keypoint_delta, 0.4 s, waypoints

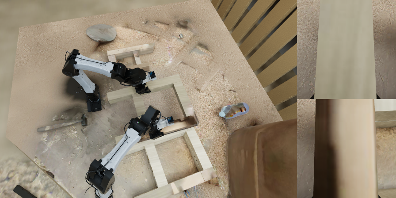R 71 932 267, 54 84 12, 26 -3 -96, 53. L -5 934 537, 60 79 14, 26 -2 -97, 55. Camera 1106, 0 90 44, 100 0 0

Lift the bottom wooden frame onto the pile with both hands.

R554509343503498474485504553 L542502339482506557500500476
